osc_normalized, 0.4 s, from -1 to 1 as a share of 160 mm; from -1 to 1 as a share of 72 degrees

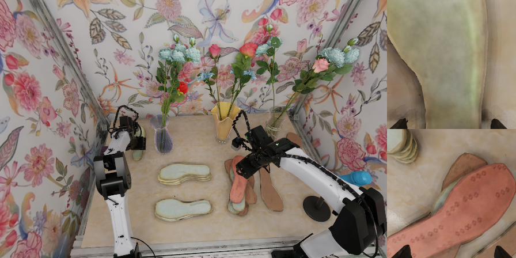R 319 -140 157, 29 21 -93, 60 -80 0, 72. L 552 371 20, 38 -1 -93, -2 -100 0, 72. Camera -80 79 883, 65 -2 -76, -5 -100 -2

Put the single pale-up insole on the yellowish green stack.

[0.292, -0.645, 0.105, -0.010, -0.013, -0.346, -0.54, 0.000, 0.002, 0.001, 0.000, 0.000, 0.000, -0.54]
